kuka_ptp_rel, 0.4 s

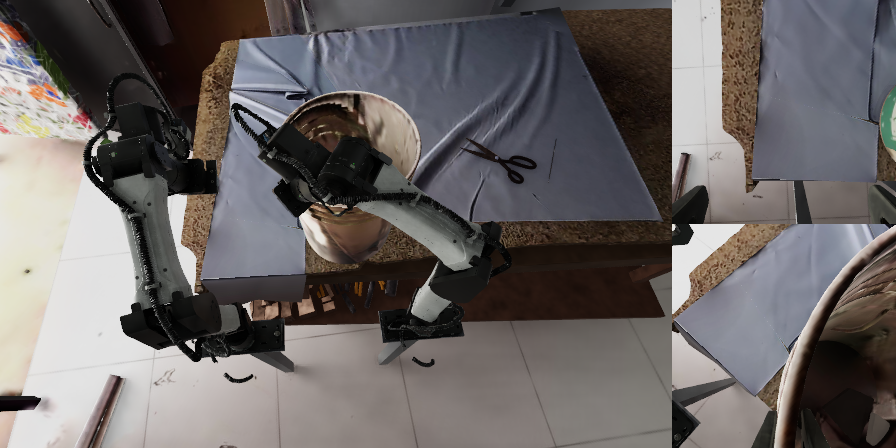R joints 60 90 114 -79 17 13, 219 55 979, 52 34 -79, 64 -76 10, 15. L joints 13 78 98 -84 5 12, 277 277 937, 46 1 -89, 0 -100 -1, 94. Camera -165 -7 1539, 47 -3 -88, -8 -100 -1

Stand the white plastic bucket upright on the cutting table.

R: PTP_REL {A1 -0.49, A2 -0.86, A3 -2.82, A4 1.34, A5 -0.55, A6 -0.13}
R: GRIP(0.0)
